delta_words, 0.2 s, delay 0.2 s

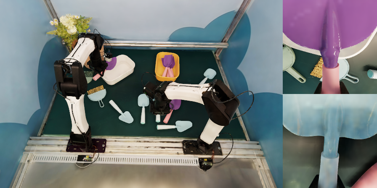R 112 792 371, 0 100 -1, 100 0 -4, 22. L -237 696 589, -1 100 -2, 85 0 -53, 22. Camera 820, 1 84 54, 100 -2 0

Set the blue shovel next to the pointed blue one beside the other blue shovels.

R right 1 down 8 ccw 1 open 13 L right 68 down 27 away 66 tipaway 5 cw 14 close 13
